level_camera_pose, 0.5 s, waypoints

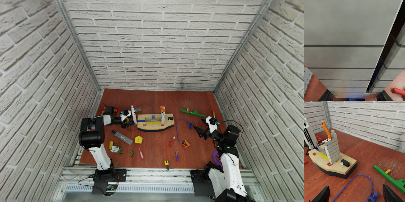R 316 703 369, -61 21 76, 77 -2 63, 76. L -134 832 468, 91 34 24, 26 0 -97, 60. Camera 915, 1 79 62, 100 -2 0
R579676342439521576577498563076 L466708367591534524526500403060

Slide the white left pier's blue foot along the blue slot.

R579676342439521576577498563075 L467707366591534525526501404019
